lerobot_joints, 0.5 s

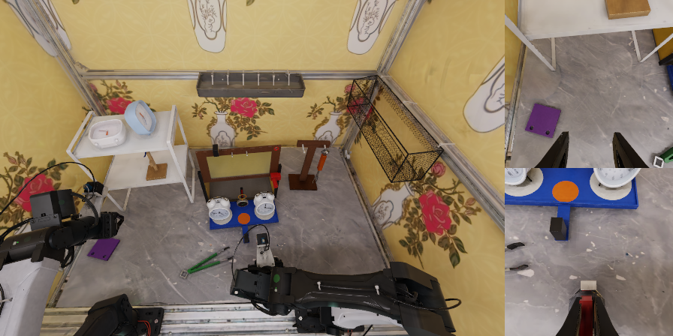R joints 78 72 38 -42 37 65, 150 -106 78, 64 6 -76, 13 -99 2, 11. L joints 15 51 57 -58 9 11, 236 345 215, 62 0 -78, 2 -100 1, 44. Camera -63 -63 801, 65 -2 -76, -2 -100 1
{"right_j1.pos": 77.6, "right_j2.pos": 71.7, "right_j3.pos": 37.8, "right_j4.pos": -41.7, "right_j5.pos": 37.4, "right_j6.pos": 65.2, "right_grip.pos": 12, "left_j1.pos": 14.7, "left_j2.pos": 51.4, "left_j3.pos": 57.0, "left_j4.pos": -58.3, "left_j5.pos": 8.9, "left_j6.pos": 11.3, "left_grip.pos": 48}

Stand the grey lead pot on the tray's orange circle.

{"right_j1.pos": 75.6, "right_j2.pos": 69.4, "right_j3.pos": 51.8, "right_j4.pos": -56.9, "right_j5.pos": 36.3, "right_j6.pos": 60.3, "right_grip.pos": 0, "left_j1.pos": 14.7, "left_j2.pos": 51.4, "left_j3.pos": 57.0, "left_j4.pos": -58.3, "left_j5.pos": 8.9, "left_j6.pos": 11.3, "left_grip.pos": 48}
